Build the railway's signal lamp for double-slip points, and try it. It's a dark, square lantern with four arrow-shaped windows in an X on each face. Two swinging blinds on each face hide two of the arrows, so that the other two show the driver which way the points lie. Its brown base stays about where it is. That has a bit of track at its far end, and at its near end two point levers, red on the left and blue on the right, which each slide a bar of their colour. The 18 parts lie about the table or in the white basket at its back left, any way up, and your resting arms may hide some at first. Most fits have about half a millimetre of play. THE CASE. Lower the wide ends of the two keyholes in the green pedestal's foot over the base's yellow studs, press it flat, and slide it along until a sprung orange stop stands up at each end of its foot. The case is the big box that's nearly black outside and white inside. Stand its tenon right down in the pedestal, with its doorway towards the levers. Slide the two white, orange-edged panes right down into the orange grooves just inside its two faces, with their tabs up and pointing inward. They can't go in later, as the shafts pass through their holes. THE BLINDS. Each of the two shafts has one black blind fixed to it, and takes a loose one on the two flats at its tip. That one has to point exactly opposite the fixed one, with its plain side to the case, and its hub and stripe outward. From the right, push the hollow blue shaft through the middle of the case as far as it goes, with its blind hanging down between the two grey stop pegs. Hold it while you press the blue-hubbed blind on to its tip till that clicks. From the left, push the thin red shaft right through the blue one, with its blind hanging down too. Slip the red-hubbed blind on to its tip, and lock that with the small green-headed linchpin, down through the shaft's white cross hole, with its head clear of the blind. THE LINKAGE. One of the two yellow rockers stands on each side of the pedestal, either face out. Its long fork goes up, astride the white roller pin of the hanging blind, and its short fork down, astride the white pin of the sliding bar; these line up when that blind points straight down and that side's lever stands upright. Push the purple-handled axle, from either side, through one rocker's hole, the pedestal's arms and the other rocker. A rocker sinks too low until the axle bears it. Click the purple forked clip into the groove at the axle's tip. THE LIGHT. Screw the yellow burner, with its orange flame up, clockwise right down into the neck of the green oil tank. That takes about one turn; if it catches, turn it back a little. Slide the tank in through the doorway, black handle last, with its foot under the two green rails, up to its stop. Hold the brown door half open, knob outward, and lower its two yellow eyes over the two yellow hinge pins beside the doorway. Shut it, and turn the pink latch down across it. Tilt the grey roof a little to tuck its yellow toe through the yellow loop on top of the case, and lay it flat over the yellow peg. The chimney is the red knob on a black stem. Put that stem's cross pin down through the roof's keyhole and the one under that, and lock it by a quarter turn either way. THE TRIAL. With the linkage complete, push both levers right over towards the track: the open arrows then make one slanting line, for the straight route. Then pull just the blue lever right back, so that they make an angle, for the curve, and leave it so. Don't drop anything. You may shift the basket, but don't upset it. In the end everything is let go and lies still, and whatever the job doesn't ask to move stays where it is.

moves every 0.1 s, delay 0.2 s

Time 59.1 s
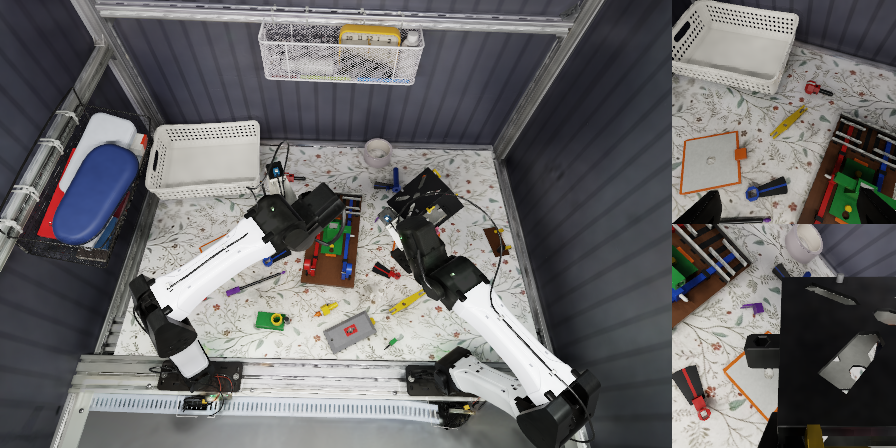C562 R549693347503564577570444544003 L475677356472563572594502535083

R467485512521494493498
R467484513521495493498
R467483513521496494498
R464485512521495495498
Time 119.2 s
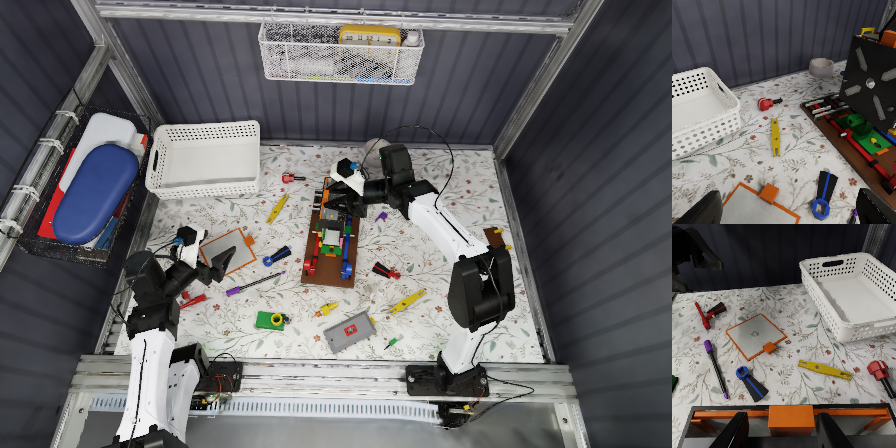C562 R500690370408537510512503599042 L438697344551525583585499448082

R500496500
R500496500
R500496500
R500496500
R499496500
R499496500
R499496500
R499496500
R499497500
R499497500
R499497500
R499497500
R511493499 L500511507494501505487
R523489498 L501521514488503511487
R536490492501504501500 L500528518484504515479
R543491484501507502500 L499533517482504517486
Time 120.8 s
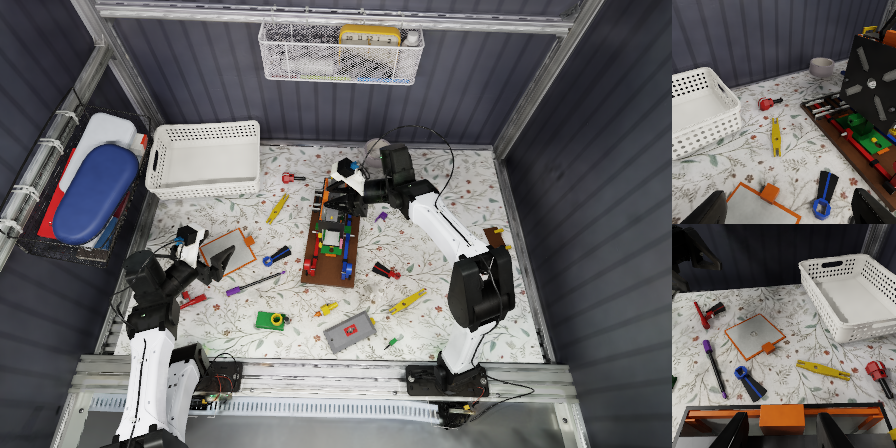C562 R502690371408537511512502599042 L438698345551529581585500447070

R535492478501506502500 L497529510485503515492
R532495477502509503500 L497526507486505515486
R533499480502513503500 L497526508486506516487
R529504482500513502500 L499524506487506513493
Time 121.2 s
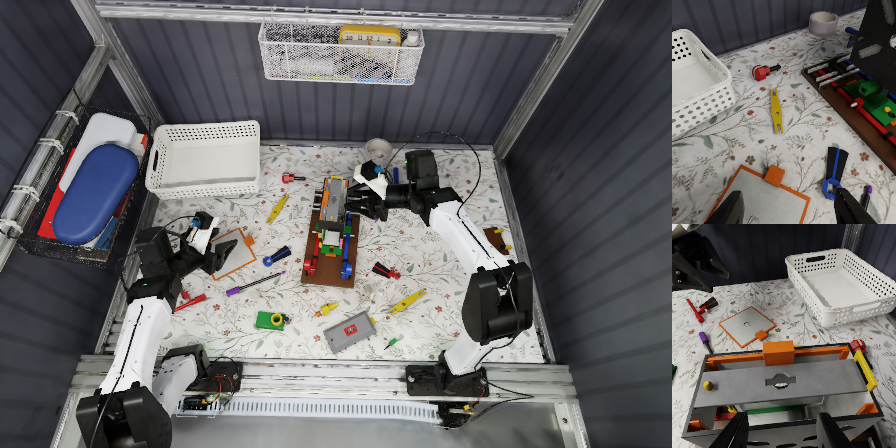C562 R515688367409536520521500598042 L438706351549548572582502443050

R532501487501516502500 L499527505486508514500
R535501489503519502500 L499527505485509514500
R531506489501517502500 L499524504486508512500
R533505489501519502500 L500525503485510513500
